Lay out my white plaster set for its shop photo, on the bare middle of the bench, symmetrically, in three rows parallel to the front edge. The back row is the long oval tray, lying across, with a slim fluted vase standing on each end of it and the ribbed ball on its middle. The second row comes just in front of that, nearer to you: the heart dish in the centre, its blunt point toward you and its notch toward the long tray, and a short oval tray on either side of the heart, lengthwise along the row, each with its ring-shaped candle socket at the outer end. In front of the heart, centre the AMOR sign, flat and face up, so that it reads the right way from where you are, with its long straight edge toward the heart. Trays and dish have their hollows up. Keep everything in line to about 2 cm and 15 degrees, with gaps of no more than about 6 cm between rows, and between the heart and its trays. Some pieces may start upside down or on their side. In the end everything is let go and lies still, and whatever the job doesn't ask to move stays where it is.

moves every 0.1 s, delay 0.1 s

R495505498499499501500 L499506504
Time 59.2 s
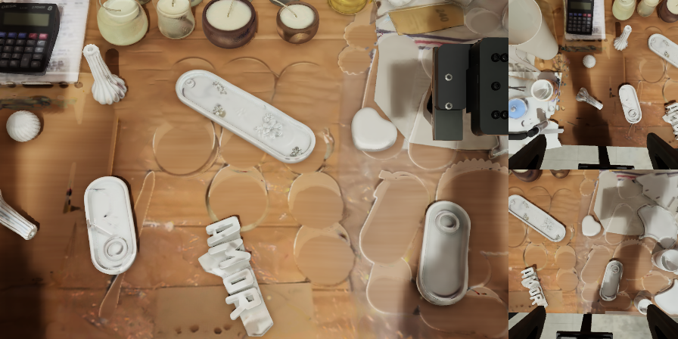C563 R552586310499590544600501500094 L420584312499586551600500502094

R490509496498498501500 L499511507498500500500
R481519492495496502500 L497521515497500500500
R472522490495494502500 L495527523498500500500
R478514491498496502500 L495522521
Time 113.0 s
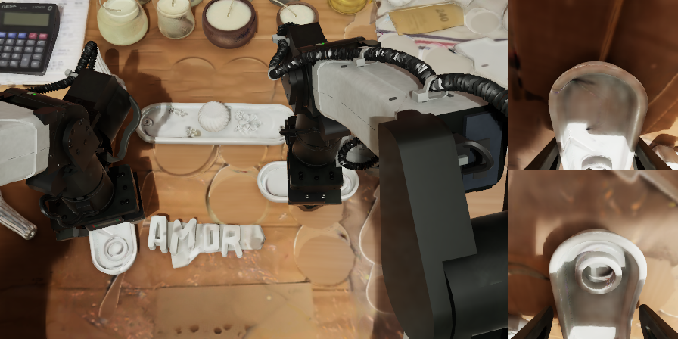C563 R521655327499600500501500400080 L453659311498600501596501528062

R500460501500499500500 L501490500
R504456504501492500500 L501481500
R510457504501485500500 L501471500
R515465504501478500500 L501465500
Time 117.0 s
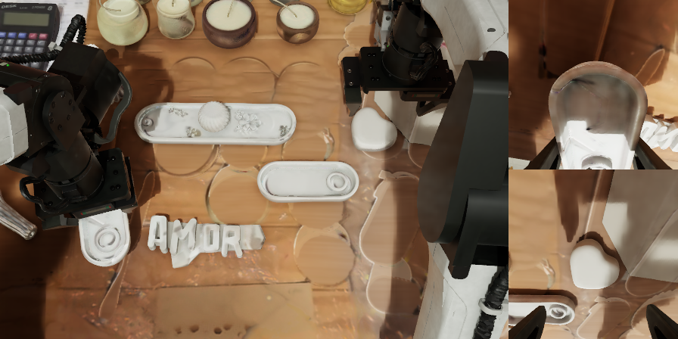C563 R548640347500600500600500500093 L453648310499600501596501528062

R499506501 L500501502500505501490
R499512501 L500501504500510501490
R500523502 L500501506501517501490
R500533502 L500500509501523501490
R500538502 L500499511501527501490
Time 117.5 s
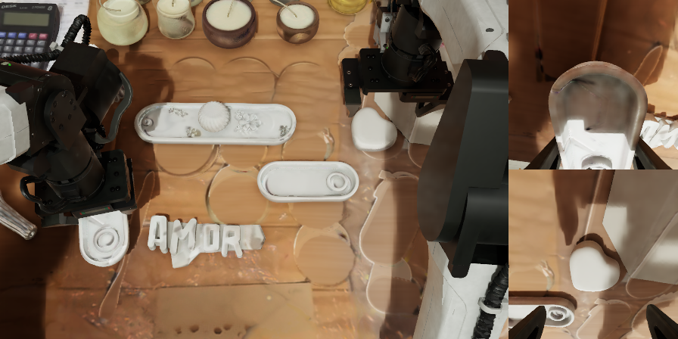C563 R548642347500600499600500501093 L453648311499600501598501520062

R500538503 L500499513501529501490
R500530505503500500500 L499500512501530501490
R500524506504500500500 L499500511501531502490
R500516506504501500500 L499500510501531502490
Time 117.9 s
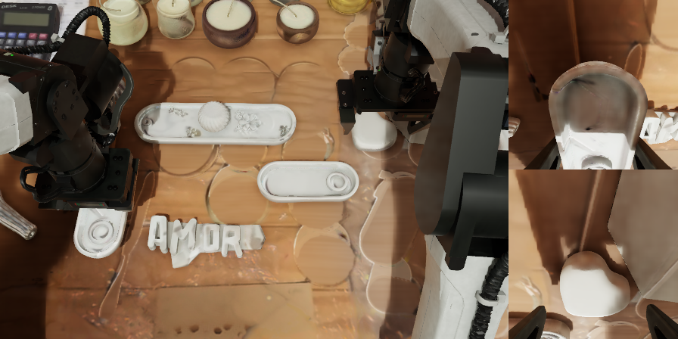C563 R548652346500600497600500501093 L453648314500600502600501495062

R500512505 L500499511501531502490
R500509502 L499500511501531502490
R500509500 L499500511501531502490
R500509499 L498500511501531502490
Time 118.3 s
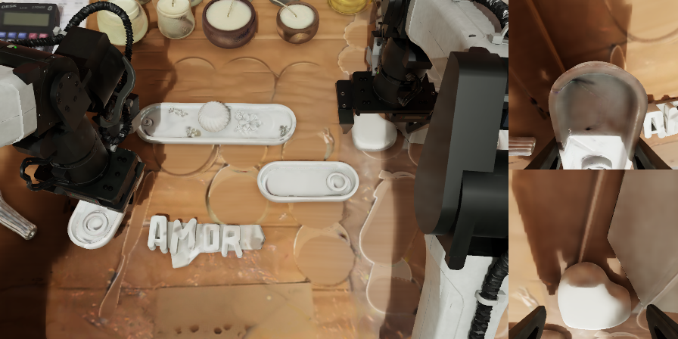C563 R548653348500600500600500501093 L454648316500600502595500468062

R500508499 L498500511501531502490
R500505499 L498500511501531502490
R500503501 L499500511501531503490
L499500511501531503490
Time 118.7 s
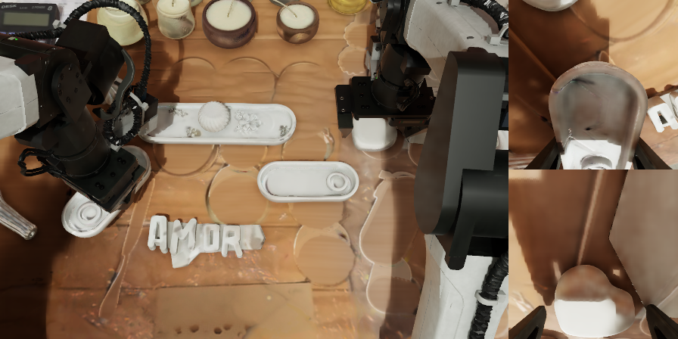C563 R548655347500600500600500501093 L454648319501600503582501443062

L498500511501531503490
L498500511501531503490
L497500510500530503490
L497500510500530503490
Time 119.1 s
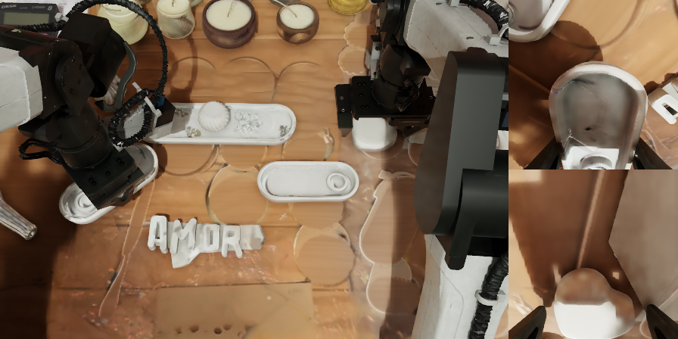C563 R548655348500600501600500501093 L454648321502600503564501423062

L497500510500531503490
L497501508500531504490
L497502508500531504490
L497504508499531504490
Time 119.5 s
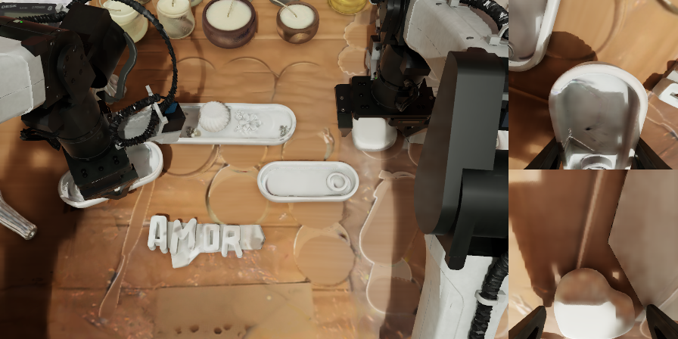C563 R548655348500600501600500500093 L454648325502600504540503409062

L497506509499531504490
L496512509500529504490
L496516507500526504490
L496515507501521503490
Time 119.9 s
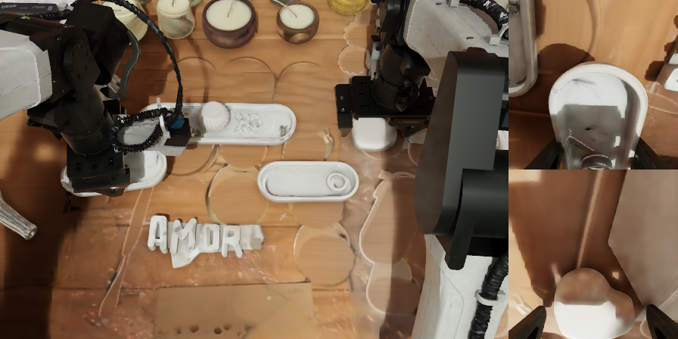C563 R548655348500600501600500500093 L454650327502600502515502401062

L496517504500514503490
L496517501500509503490
L496518499499505503490
L495519496498504503490
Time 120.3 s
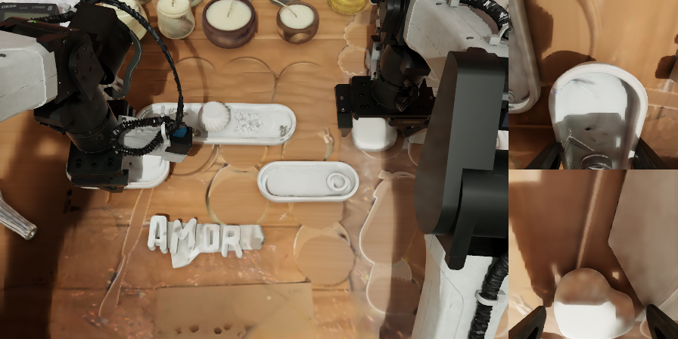C563 R548655348500600501600500500093 L455652329503600504502504400062

L495519495498503503490
L495520494498502503490
L495518495498502503490
L495515495498502503490
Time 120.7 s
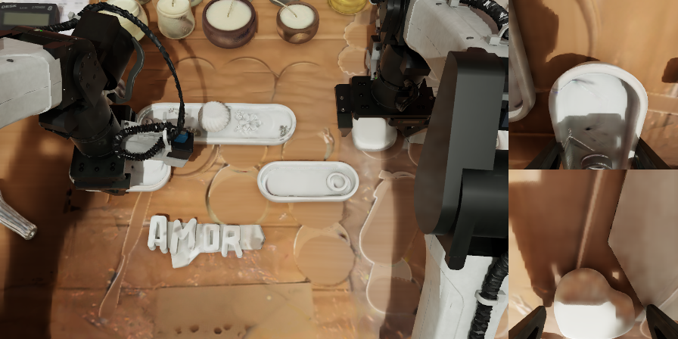C563 R548655348500600501600500500093 L455655329503600504501504400062

L495512495498502503490
L495511494498502503490
L495510493498502503490
L495511493498502503490
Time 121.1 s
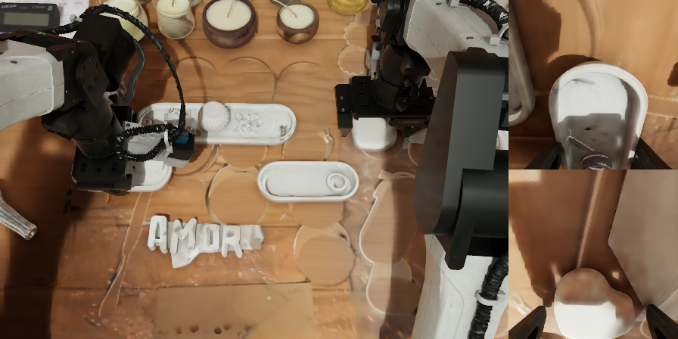C563 R548655348500600501600500500093 L455656330503600505501505400062

L495509494498502503490
L497505497
L498502499
hold
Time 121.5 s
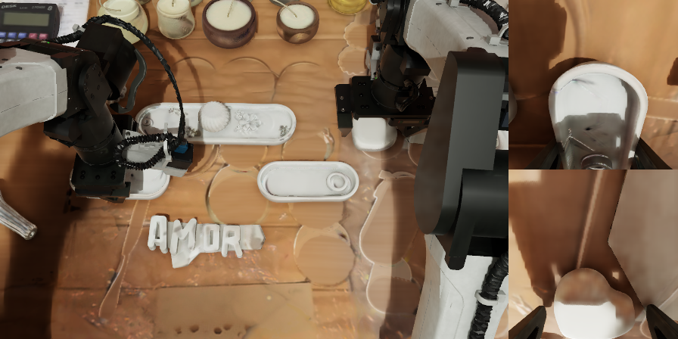C563 R548655348500600501600500500093 L454658328501600503499503400062

hold
hold
R500499499499499500461 L500501500500499500520
R500500499499499500461 L500503499499499500520
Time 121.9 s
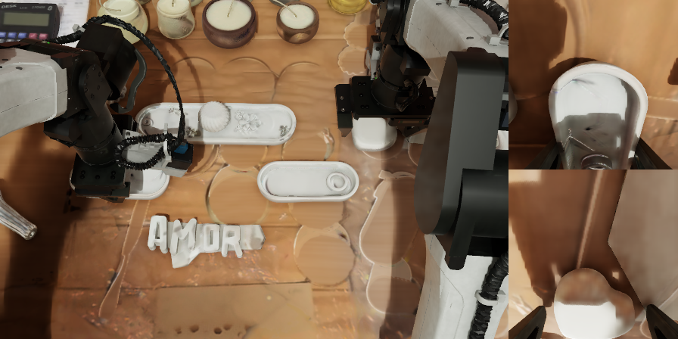C563 R548655347500600501600500500085 L454659328500600503499503400063

R500499499500500500478 L500503499499499500516
R500499501500500500487 L501502499
R500499501500499500487 L500497499
R500500501500500500487 L500492499
R500495501 L501481499
R500491501 L501472498
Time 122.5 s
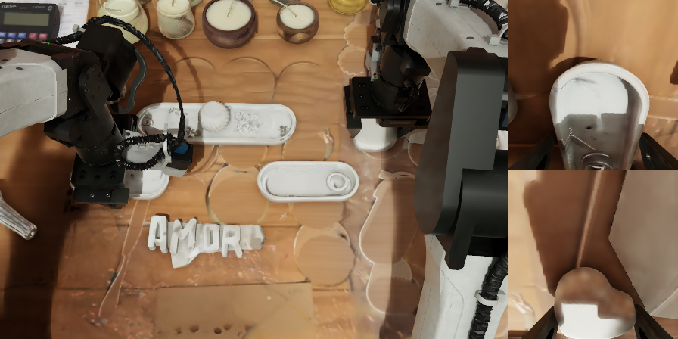C563 R548655347500600500600500500068 L453659328500600503499503400080

R500490501 L501471499
R500481503 L501463500
R500471505 L501457499
R500467507503500500490 L501455500
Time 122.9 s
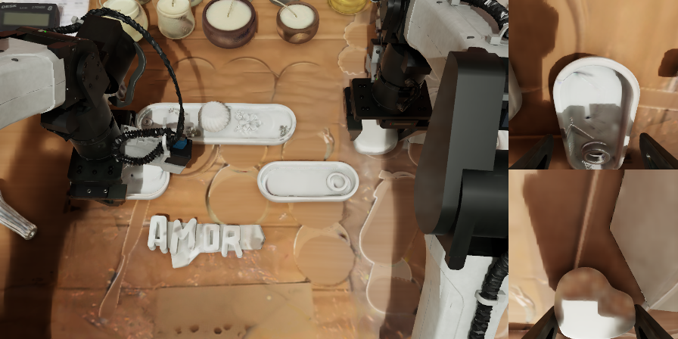C563 R548654346500600497600500500068 L453655328499600501499501400080

R500466506503500499490 L501456499
R500473504503500500490 L500466496
R500479503503500500490 L500474495
R500484503503500500490 L500479496
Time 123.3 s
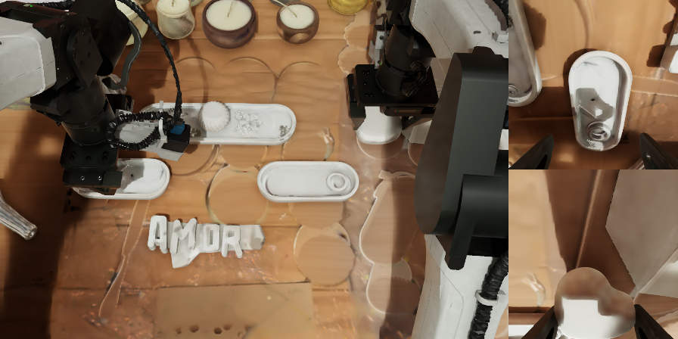C563 R548649346500600497600500500068 L453648328499600501499501400080

R500484505504500500490 L501479498
R500484506505500500490 L501479500503499499500
R500484507505500500490 L501481501503500499500
R500485507505500499490 L501487501
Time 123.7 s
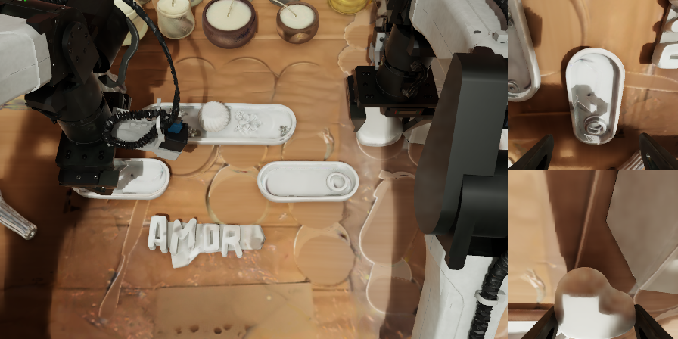C563 R548649346500600495600500500068 L453645328499600501499501400080

R500486506505500499490 L501496500
R500489504504500500490
R500491502503500500490 L500503500
R500495502 L500503500
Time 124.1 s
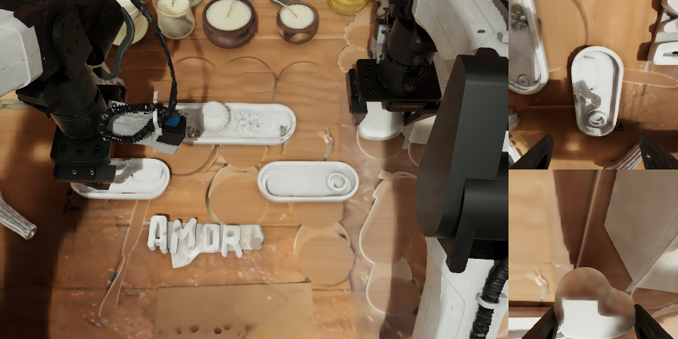C563 R548646347500600499600500500068 L453642328500600503499503400080

L500503500
L500503500
L500502500
L500502500
L500502500
L500502500
L500502500
L500502500
L500502500
L500502500
L500502500
L500502500
L500502500
L500502500
R496499498503501501490 L503499499499495497500
R493496494506502502490 L506497497499490495500
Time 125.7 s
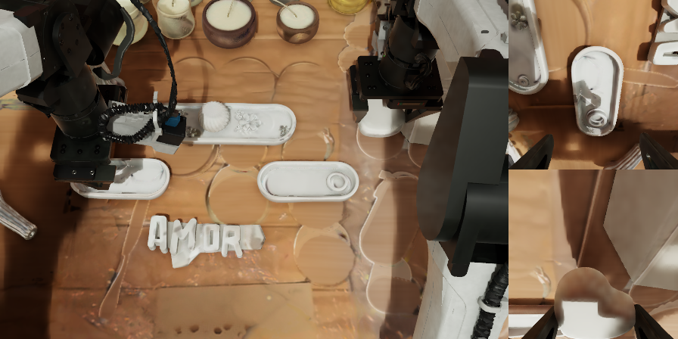C563 R548645347500600500600500500068 L453642328500600503499503400080

R485491487512504504490 L511493495498484491500
R479484482516506506490 L516488493497479488500
R473478482521507510490 L519484491496476485500
R466477486524507513490 L521480490495475484500
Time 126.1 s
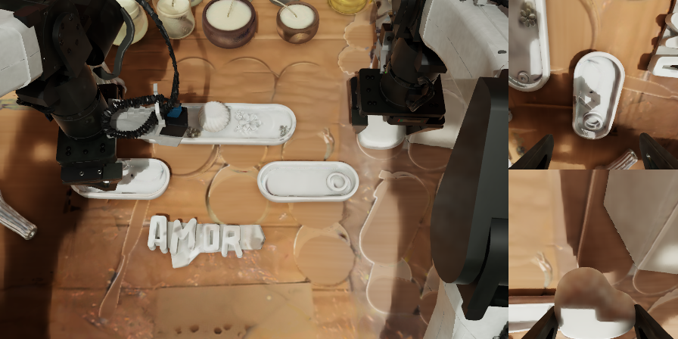C563 R547642340499600508600501496068 L455642327503600502513501401080

R463479488525506515490 L522476490495474483500
R463481488525506517490 L522472492495473483500
R463481489524505518490 L522469492495473482500
R462479489524504520490 L522468492494473482500
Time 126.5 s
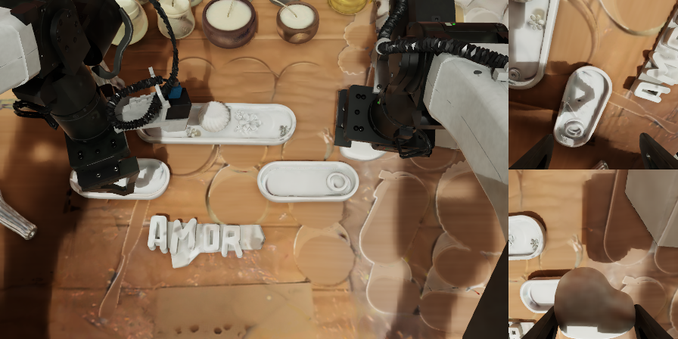C563 R538636332491595530599513491068 L459641325514599497536493407080

R462477489523503521490 L523468491493473482500
R461476488523502522490 L523468491492474483500
R461475487522500523490 L523467491491474483505
R461475486521499524490 L523467491491474483505
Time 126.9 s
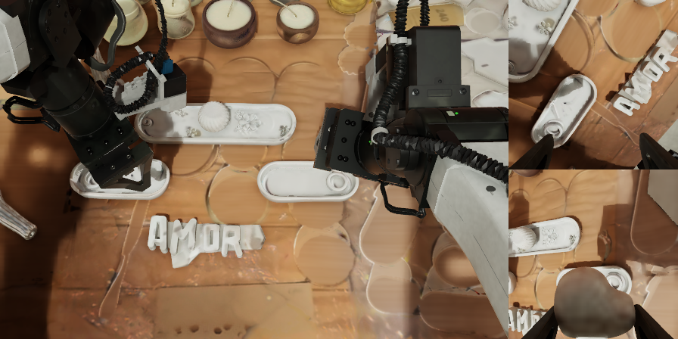C563 R529630324478584550595530491068 L464636322525597495557481420082

R461473485520498525490 L523466490490474483500
R461473484519497525490 L523466490489474483500
R461471483519495525490 L523466491488475483500
R461471482518494525490 L523466491487475483500
